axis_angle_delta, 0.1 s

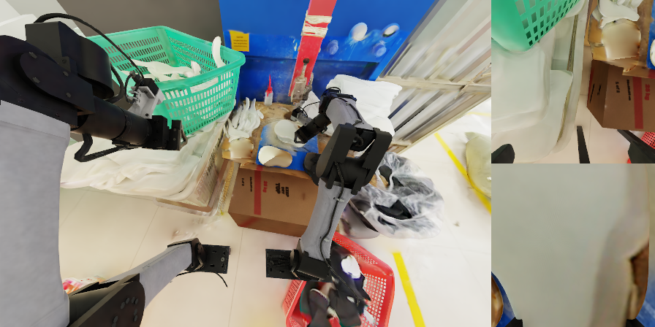R 519 -240 59, 27 22 -94, 66 -75 1, 69. L 274 218 311, 49 0 -87, 0 -100 0, 92. Camera 47 -17 583, 51 7 -86, 6 -100 -4

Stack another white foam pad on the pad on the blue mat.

right position: -0.3 -1.1 -2.1; rotation: -0.30 0.84 -0.45 5.3; gripper: 6.7
left position: 0.0 0.0 0.0; rotation: 0.26 -0.32 -0.91 0.1
